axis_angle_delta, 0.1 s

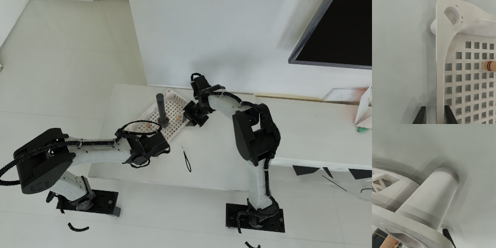R 355 -24 18, -6 46 -89, -53 -77 -36, 19. L 226 140 19, 51 16 -84, 77 -52 37, 19. Camera -98 -47 875, 46 2 -89, 9 -100 2

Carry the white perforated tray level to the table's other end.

right position: -0.1 -0.3 0.4; rotation: -0.87 0.49 0.00 0.7; gripper: 3.6
left position: 0.3 -0.5 0.5; rotation: -0.81 -0.36 -0.46 2.2; gripper: 3.6
